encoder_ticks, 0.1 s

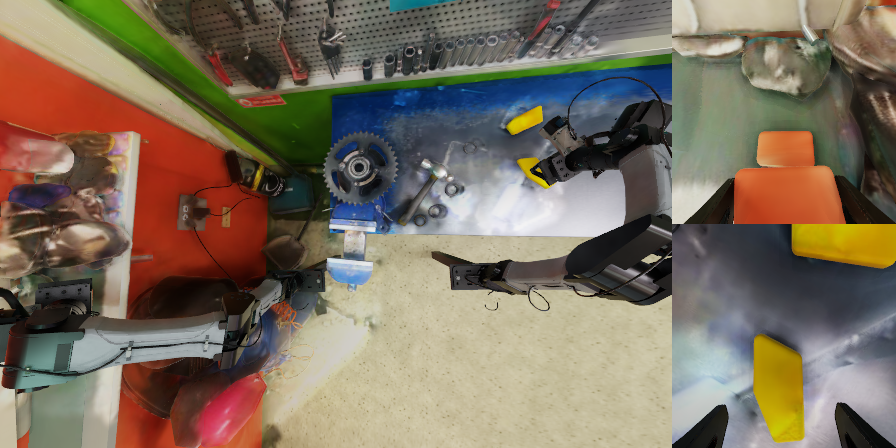R joints -32 104 73 -53 -13 -60, 317 -464 64, 21 13 -97, 48 -88 -2, 76. L joints 77 82 124 -79 -11 -7, 39 626 441, -1 80 -60, 100 0 -1, 70. Camera 150 -11 826, 5 19 -98, -6 -98 -20
1686,3227,2882,1441,1901,1368,76,2927,2983,3463,1145,1925,1969,70

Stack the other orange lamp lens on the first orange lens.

1698,3237,2855,1478,1902,1381,78,2971,3009,3461,1183,2005,2015,55
